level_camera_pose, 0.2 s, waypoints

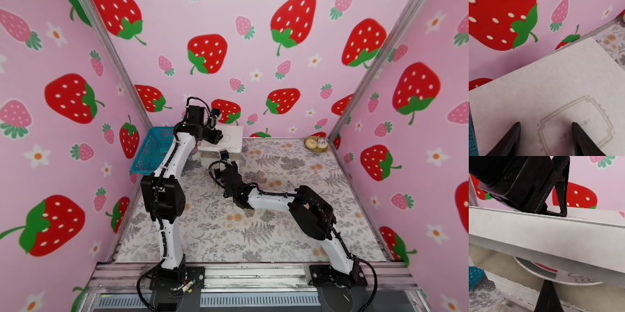R -60 610 489, -26 6 96, 96 -1 27, 0. L -90 563 605, 39 66 64, 84 2 -54, 54. Camera 798, 0 77 64, 100 0 0
R485653372474506596596499527000 L477641401539566564584502446054

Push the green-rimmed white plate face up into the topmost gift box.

R485652373474506596596499526000 L477643400538569562585501447055
